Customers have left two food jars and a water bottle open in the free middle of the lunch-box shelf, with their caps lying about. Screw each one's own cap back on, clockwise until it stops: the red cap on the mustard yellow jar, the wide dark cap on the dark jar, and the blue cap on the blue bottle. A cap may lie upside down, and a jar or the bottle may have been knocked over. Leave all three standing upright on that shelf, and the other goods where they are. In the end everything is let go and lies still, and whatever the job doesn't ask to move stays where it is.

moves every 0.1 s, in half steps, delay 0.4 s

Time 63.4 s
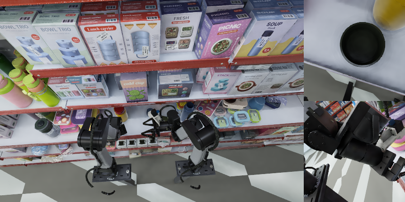C560 R483720333401515495504553585093 L432765347481589541591501541093

R502512496492500495500 L496488543514506503500
R502512496492500495500 L494482543516504503500
R502512496492500497500 L493484539514504503500
R502510498494500497500 L493484535514502503500
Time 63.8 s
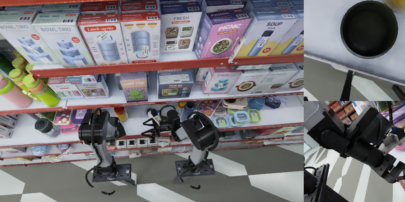C560 R483721333401515495504553585093 L433773343485594531593502538093

R502508498494500497500 L493484535512502505500
R502508498494500497500 L493484535512502505500
R500508498494500497500 L493484535512502505500
R500508496494500497500 L493486533512502505500
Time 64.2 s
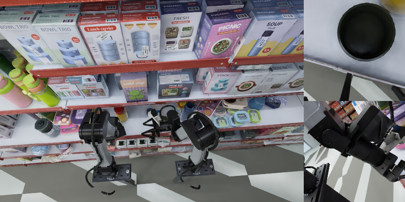C560 R483721332401515495504554584093 L434773344486594532593501537093

R500508496494500497500 L493486533512502505500
R502508498494500497500 L494486529510502503500
R502508500494500497500 L494488525510502503500
R502508498494500497500 L494488523508502503500
R502508498494500497500 L494490521508502503500
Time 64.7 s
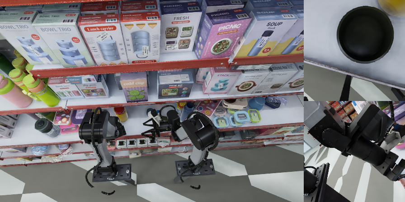C560 R483721332401515495504554584093 L434773345486593534593500537093

R502508498494500497500 L494490521508502503500
R502508498494500497500 L494490521508502503500
R500508496494500497500 L494490521508502503500
R500508496494500497500 L494490521508502503500
R500506498 L494490519508500503500
R502506500 L495492514506500503500
R502506500 L497494510
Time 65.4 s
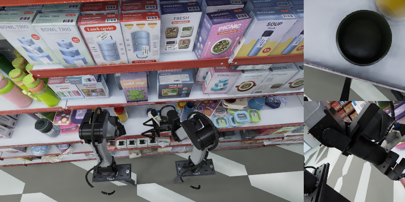C560 R483721332401516495504554584093 L433773346486593534593500537093

R502504500 L497496506
R500504498 L497496506
R500504498 L496496504
R500504498 L496496504
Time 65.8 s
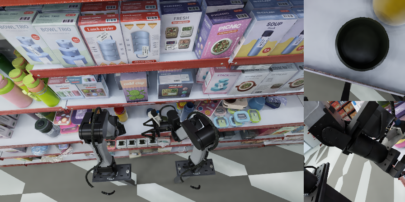C560 R483722332401516495504555584093 L433772348486592537593500536093

R502504500 L495498512508490505500
R502504500 L496498522517482509500
R502504500 L497502532525470510500
R500504498 L497506536529462511500
R500504498 L501516534529464511500
R500504498 L505522534527466512500
R502504500 L503530532521478508500
